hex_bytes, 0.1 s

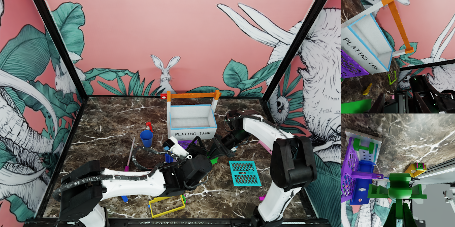R 179 748 390, -67 69 -28, 40 1 -92, 7. L 104 643 395, 23 22 95, 38 -92 12, 37. Camera 887, 1 76 64, 100 -1 0

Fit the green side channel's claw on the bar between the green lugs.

7C47A67D38467C883EFFF800800800800800800963
